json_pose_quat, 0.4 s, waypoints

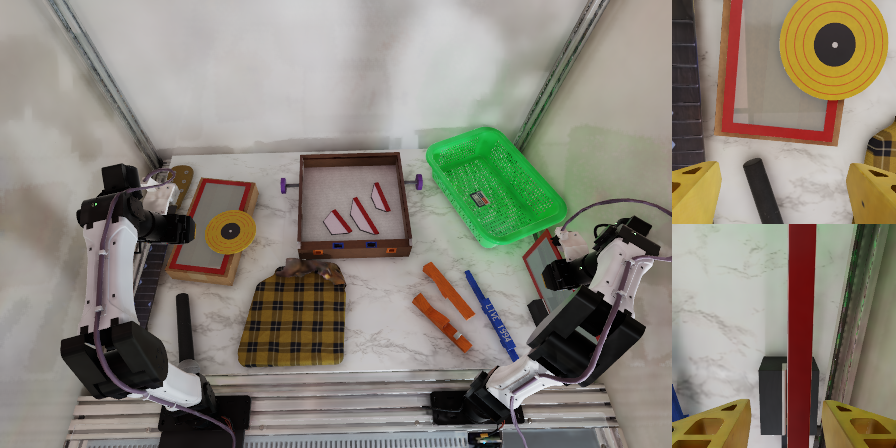R 255 -517 130, 21 4 -98, 13 -99 -1, 36. L 350 371 227, 39 -7 -92, -5 -100 5, 60. Camera -104 1 986, 52 0 -85, -2 -100 -1
{"right": {"position": [0.255, -0.517, 0.130], "rotation": [0.014, -0.992, -0.065, -0.105], "gripper": 0.036}, "left": {"position": [0.350, 0.371, 0.227], "rotation": [0.029, 0.979, -0.022, 0.201], "gripper": 0.060}}

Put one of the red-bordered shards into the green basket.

{"right": {"position": [0.249, -0.514, 0.159], "rotation": [0.025, -0.993, -0.063, -0.095]}, "left": {"position": [0.294, 0.388, 0.251], "rotation": [-0.018, 0.974, 0.089, 0.207]}}
